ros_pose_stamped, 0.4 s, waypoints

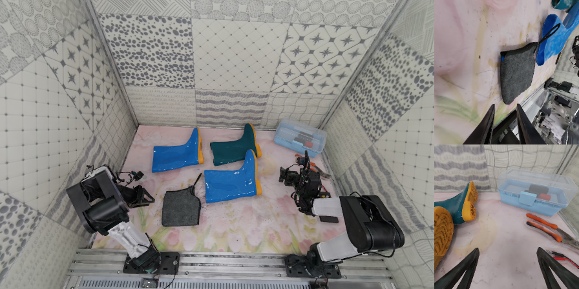R 389 -294 95, 91 -4 -40, -4 -100 1, 92. L 212 358 78, 7 -67 -74, 5 -74 68, 35. Camera -114 93 874, 64 -2 -77, 2 -100 4
right_pose: {position: {x: 0.3892, y: -0.2937, z: 0.0947}, orientation: {x: 0.838, y: -0.016, z: 0.545, w: 0.014}}
right_gripper: {position: 0.0920}
left_pose: {position: {x: 0.2124, y: 0.3578, z: 0.0780}, orientation: {x: 0.931, y: 0.033, z: 0.023, w: 0.362}}
left_gripper: {position: 0.0345}

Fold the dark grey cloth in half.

left_pose: {position: {x: 0.1980, y: 0.3067, z: 0.0315}, orientation: {x: 0.926, y: 0.043, z: 0.015, w: 0.374}}
left_gripper: {position: 0.0339}
